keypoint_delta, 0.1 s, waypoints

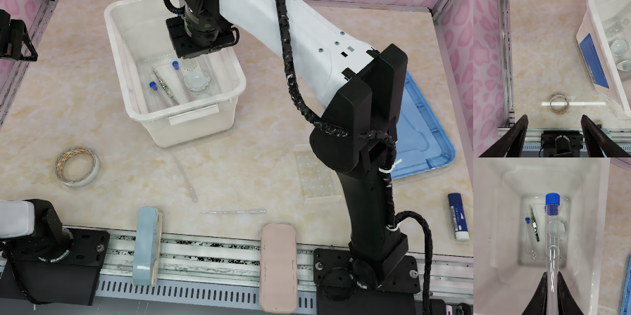R -75 490 463, -19 91 38, 92 4 38, 13. L -378 432 397, 3 94 34, 100 -1 -8, 70. Camera 700, 0 90 43, 100 0 0

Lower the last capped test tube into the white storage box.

R458563516514504498489503490 L499500500506501498497501501
